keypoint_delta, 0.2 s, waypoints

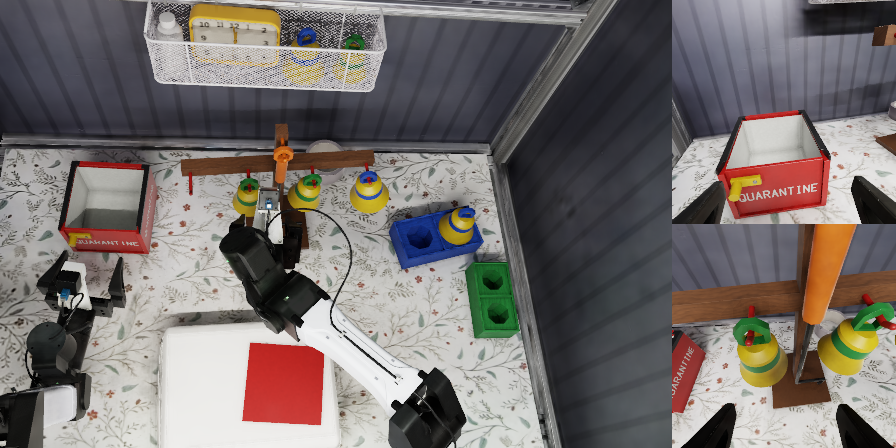R -10 962 452, -4 49 87, 100 4 2, 73. L -314 1047 396, 8 0 100, 99 7 -8, 92. Camera 1205, 11 90 43, 99 -12 0

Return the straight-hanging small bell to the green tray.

R483490499518500506509496497 L500500500505500500496499501
